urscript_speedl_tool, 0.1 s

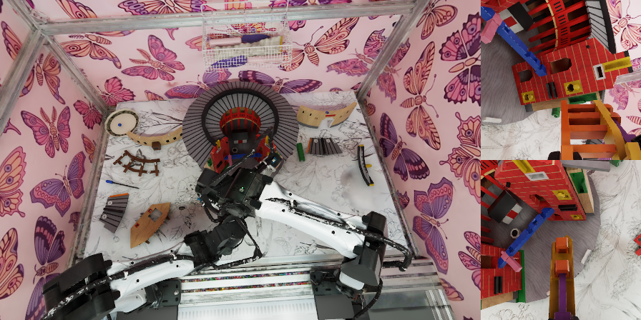R 25 645 256, 19 77 61, 74 29 -61, 9. L -2 688 238, 29 29 91, 46 -88 14, 6. Camera 869, -1 90 44, 100 1 0

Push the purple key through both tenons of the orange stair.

speedl(in_tool([0.005, -0.001, 0.016, 0.01, 0.04, -0.01]), a=5) # right
rq_move(255) # right
speedl(in_tool([0.000, 0.000, 0.000, 0.00, 0.00, 0.00]), a=5) # left
rq_move(255) # left
